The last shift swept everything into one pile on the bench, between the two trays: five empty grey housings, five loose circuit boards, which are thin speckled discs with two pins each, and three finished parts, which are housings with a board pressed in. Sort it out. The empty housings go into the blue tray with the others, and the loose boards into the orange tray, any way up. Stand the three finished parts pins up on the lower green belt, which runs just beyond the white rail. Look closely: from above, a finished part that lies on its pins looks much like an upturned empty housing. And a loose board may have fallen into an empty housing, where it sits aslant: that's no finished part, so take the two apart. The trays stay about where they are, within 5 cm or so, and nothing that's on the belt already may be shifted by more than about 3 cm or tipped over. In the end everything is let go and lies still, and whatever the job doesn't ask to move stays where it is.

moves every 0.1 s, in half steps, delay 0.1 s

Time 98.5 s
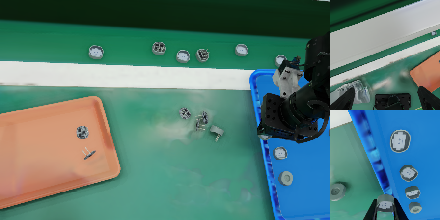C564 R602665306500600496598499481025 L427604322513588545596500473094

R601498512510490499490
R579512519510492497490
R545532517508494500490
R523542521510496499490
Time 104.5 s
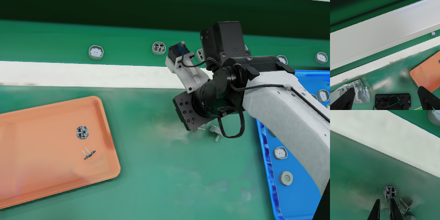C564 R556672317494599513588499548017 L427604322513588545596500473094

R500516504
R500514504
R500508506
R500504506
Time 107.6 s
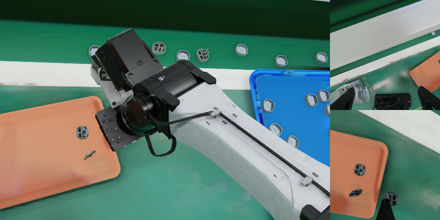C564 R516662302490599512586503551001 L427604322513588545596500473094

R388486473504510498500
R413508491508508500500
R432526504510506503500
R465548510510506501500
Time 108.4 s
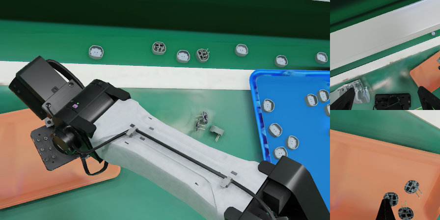C564 R500672296490599511586503551001 L427604322513588545596500473094

R500512506506502496500
R500508506506502496500
R500508506506502496500
R502508504506502496500
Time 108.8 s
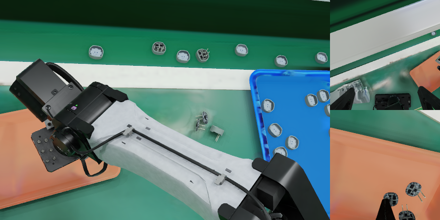C564 R500672296490599511586503551001 L427604322513588545596500473094

R502508504506502496500
R502506504504502496500
R500504502
hold
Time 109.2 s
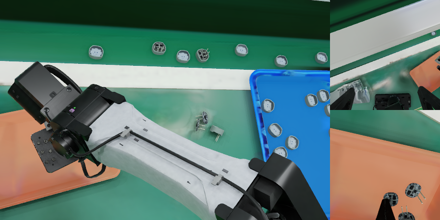C564 R500673296492599512586500550001 L427604322513588545596500473094

hold
R498496502
R498496502
hold
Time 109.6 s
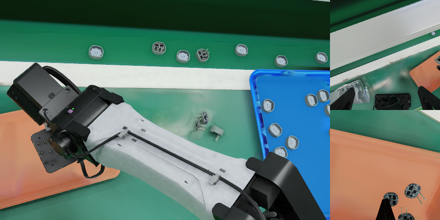C564 R500673297493599513587500550001 L427604322513588545596500473094

R498496502
hold
hold
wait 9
R500500498500500500522
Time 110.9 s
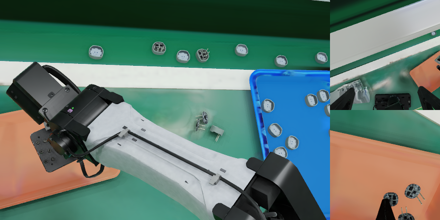C564 R500673297492599513587500550001 L427604322513588545596500473094

R500500498500500500522
R500500500500500500516
hold
hold
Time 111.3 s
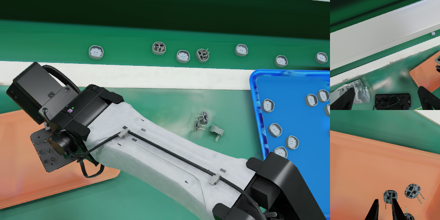C564 R500673297492599513587500550021 L427604322513588545596500473094

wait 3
R498488500
R498476500
R498458502500504500500
R502448500500506500500
R528454502498516500500
R557462506500524500500
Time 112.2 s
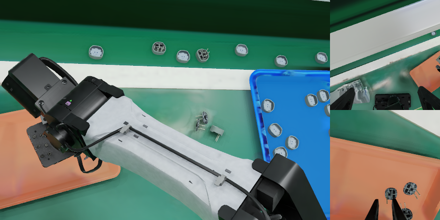C564 R499668298492599513587500549021 L427604322513588545596500473094

R597472518500534500500
R632486528502542500500
R658498532500546500500
R666504534502548500500
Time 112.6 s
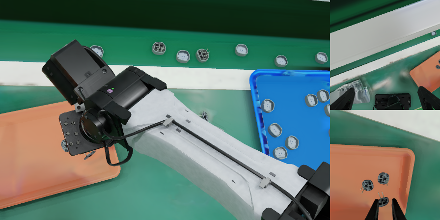C564 R517666302495599513595500530021 L427604322513588545596500473094

R665502536504546500500
R660502534506546500500
R644502531506540500500
R634504526506536500500
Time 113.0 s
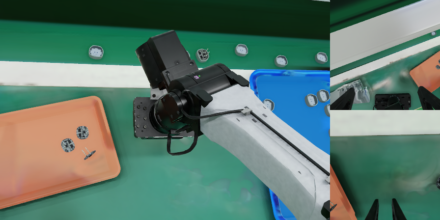C564 R544666308500599514600500500021 L427604322513588545596500473094

R607504519504526500500
R587502515504520498500
R559500506504512500500
R540500501502508500500
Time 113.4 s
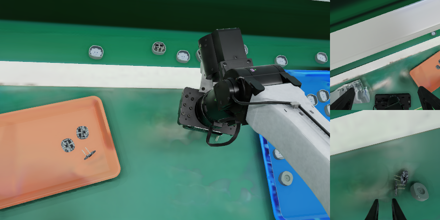C564 R561667312502599515599500484021 L427604322513588545596500473094

R522500495
R510500493
R504500494
R501500492
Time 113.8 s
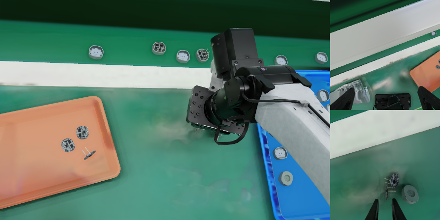C564 R563667312503599515598500482021 L427604322513588545596500473094

R501500492
R501500492
R502498494
R502496498
hold
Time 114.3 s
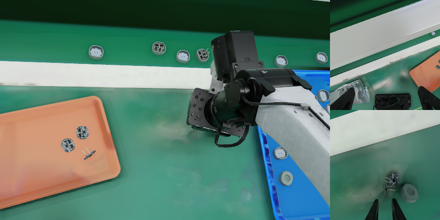C564 R563667312503599515598500483021 L427604322513588545596500473094

hold
hold
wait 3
R500508500500500500493
R500516500500500500493
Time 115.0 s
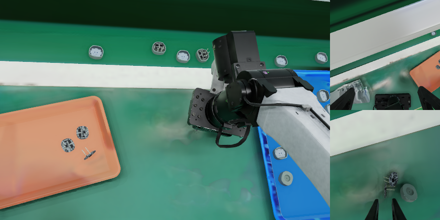C564 R563667311503599516599500483019 L427604322513588545596500473094

R500520500500500500495
R500518502
R500518504
R500522504
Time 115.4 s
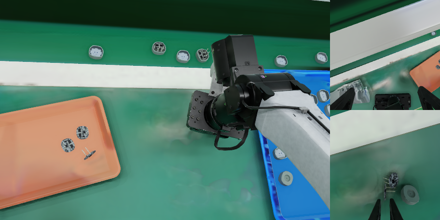C564 R563669311503599517599500483015 L427604322513588545596500473094

R500526502
R500524500
R500520500
R500518500
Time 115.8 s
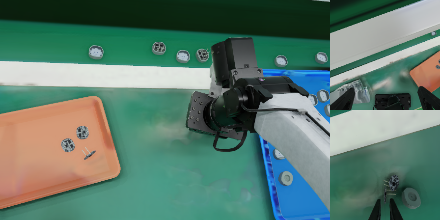C564 R563670312502598518598501483015 L427604322513588545596500473094

R502518498
R502518498494502498500
R502514496494502498500
R500508498
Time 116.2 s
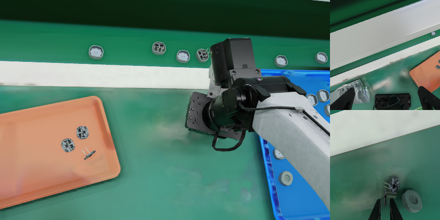C564 R563672312503599516598500483015 L427604322513588545596500473094

hold
hold
hold
R500498500500500500485
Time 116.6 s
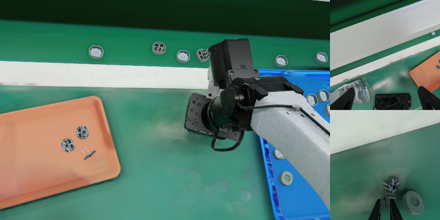C564 R563672311503599515598500483015 L427604322513588545596500473094

R500498502500500500485
hold
hold
R498498504
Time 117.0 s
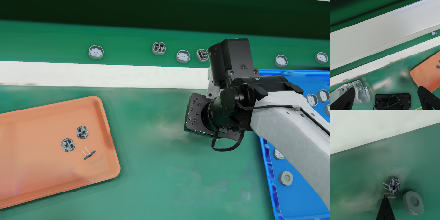C564 R563672311503599515598500483001 L427604322513588545596500473094

R498498504
R498498504
R500498502
R500498502
hold
R500484502
R498472504
R494464500
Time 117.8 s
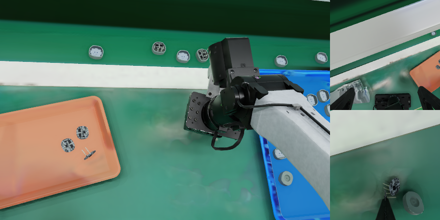C564 R563671312503599516598500483001 L427604322513588545596500473094

R490462495
R462466474498504500500
R435466460500508500500
R396462442500512498500
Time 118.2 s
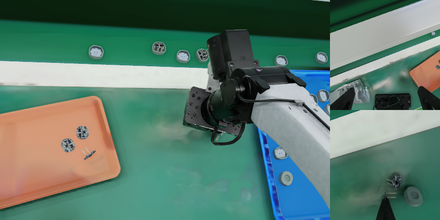C564 R558668311502599514598500482001 L427604322513588545596500473094

R379462431502520496500
R365462428502520496500
R363462428502520496500
R366464434504516496500
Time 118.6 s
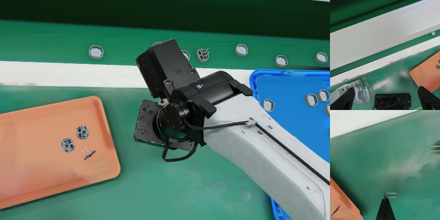C564 R533663300502599514598501482001 L427604322513588545596500473094

R368472436502514494500
R380486443500510494500
R389490453502508494500
R414510473506506498500
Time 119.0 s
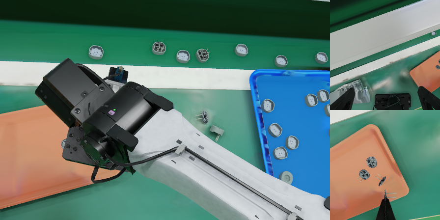C564 R508659291500599515599503483001 L427604322513588545596500473094

R433530488508504501500
R472554498506504500500
R490568505506502498500
R514562501503502492500
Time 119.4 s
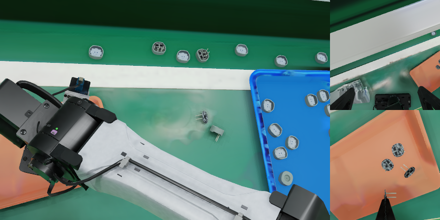C564 R498664288498599516598505483001 L427604322513588545596500473094

R526554494499500488500
R522532497501500490500
R518518499503500492500
R516512499504500494500
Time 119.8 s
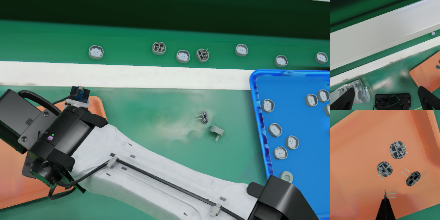C564 R499670288500599514598502482001 L427604322513588545596500473094

R518512499503500492500
R518510499501500492500
R518510499501500492500
R516508497502500494500
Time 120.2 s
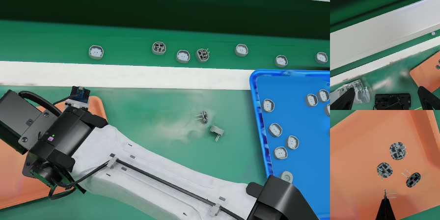C564 R500670288501599515598502482001 L427604322513588545596500473094

R512506497
R506502500
hold
hold
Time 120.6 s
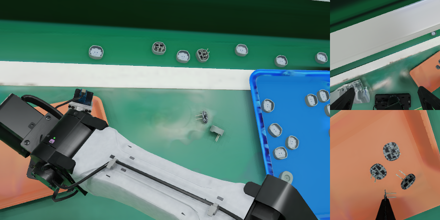C564 R502671288504599515598499482001 L427604322513588545596500473094

hold
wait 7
R498498500500500500540
R498498500500500500540
R498498500500500500529
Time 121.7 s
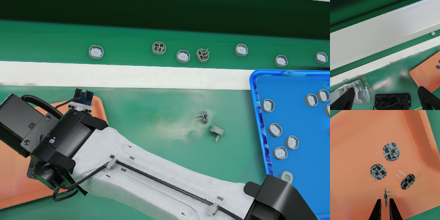C564 R502671288504599515598499482039 L427604322513588545596500473094

hold
hold
hold
hold
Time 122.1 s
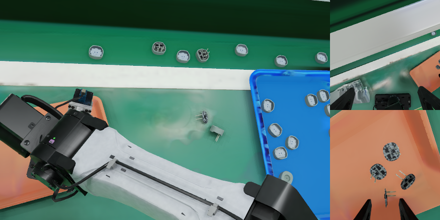C564 R502671288504599516598499482042 L427604322513588545596500473094

hold
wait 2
R498486500
R498476500
R500460502500506498500
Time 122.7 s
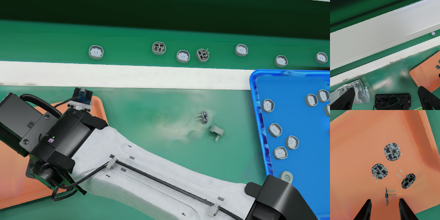C564 R501669288503599516598500482042 L427604322513588545596500473094

R504450500498512496500
R539460510498534492500
R573472517497552486500
R627492536501578478500
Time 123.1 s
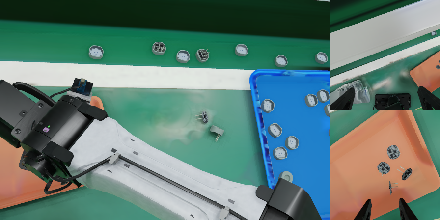C564 R502664289506599514596498472042 L427604322513588545596500473094

R662494558506596472500
R681498569514604469500
R689502568518606467500
R686506562522602465500
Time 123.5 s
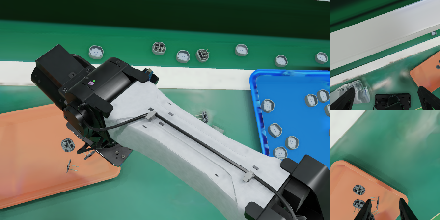C564 R526663302524596511569491429042 L427604322513588545596500473094

R682508563526600462500
R670514554524590462500
R655520548522580465500
R625514538518564471500
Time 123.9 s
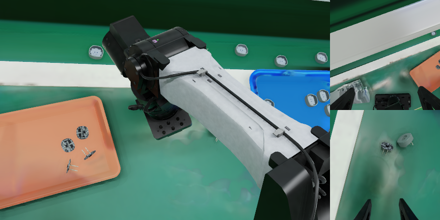C564 R552665312542590505525494404042 L427604322513588545596500473094

R598508534517550477500
R569506522511534483500
R549506509503522488500
R530506500499512490500
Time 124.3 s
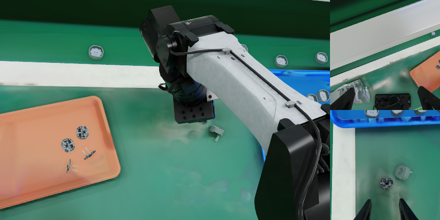C564 R564666318549587502503500400042 L427604322513588545596500473094

R522506497498506492500
R518506493496504492500
R516506493496502494500
R516506493496502494500
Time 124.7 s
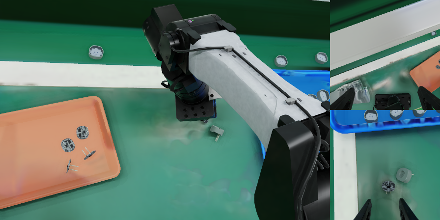C564 R564666318550587502502502400042 L427604322513588545596500473094

R516506493496502494500
R514506493496502494500
R511506491496502494500
R507502492
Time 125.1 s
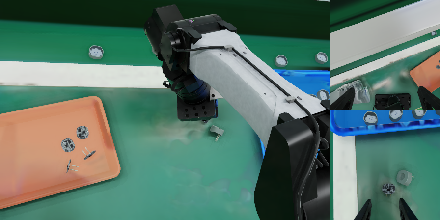C564 R565667318552586501501501400042 L427604322513588545596500473094

R504500494
R502500494
R502502496
hold
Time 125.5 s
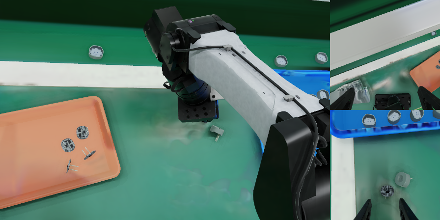C564 R566666318553585500500500400042 L427604322513588545596500473094

hold
R504512496498500500493
R506522494496500500493
R508528496498498500495
R504528504
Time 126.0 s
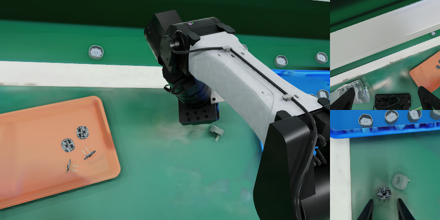C564 R567669316554584497500497400036 L427604322513588545596500473094

R500520508
R497510512504498504500
R497506512
R497504510
